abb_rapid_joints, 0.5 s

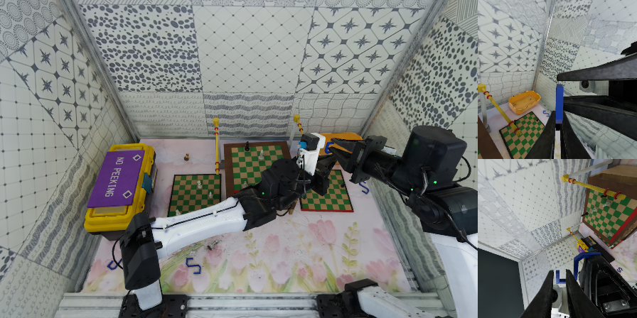R joints 12 61 93 -50 -21 104, 275 -184 470, 79 54 -30, -43 14 -89, 16. L joints -66 101 90 15 -11 -14, 274 -190 418, 58 -81 6, -79 -54 29, 4. Camera -99 49 879, 63 -1 -78, 0 -100 1
T_ROB_R: MoveAbsJ [12.1,60.5,92.5,-49.5,-21.0,103.6], vmax, fine, tool0;
T_ROB_R: g_MoveTo 16.2;
T_ROB_L: MoveAbsJ [-66.2,101.2,90.4,15.0,-11.1,-14.4], vmax, fine, tool0;
T_ROB_L: g_MoveTo 4.4;

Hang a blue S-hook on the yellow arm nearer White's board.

T_ROB_R: MoveAbsJ [5.1,58.0,95.5,-56.2,-27.7,101.2], vmax, fine, tool0;
T_ROB_R: g_MoveTo 16.8;
T_ROB_L: MoveAbsJ [-66.3,100.7,90.0,14.6,-11.3,-14.2], vmax, fine, tool0;
T_ROB_L: g_MoveTo 0.0;
